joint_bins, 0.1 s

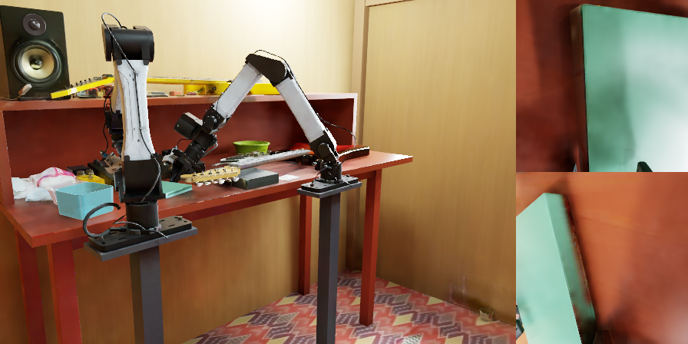R joints 32 123 73 -9 -30 41, 367 15 12, 12 66 -74, 3 -75 -66, 0. L joints -21 99 48 -10 18 -47, 329 129 24, 31 -44 -84, 28 -81 52, 41. Camera -748 692 312, 71 -67 -21, -68 -73 0

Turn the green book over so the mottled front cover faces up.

129 128 127 131 126 129 0 127 128 128 132 131 129 111
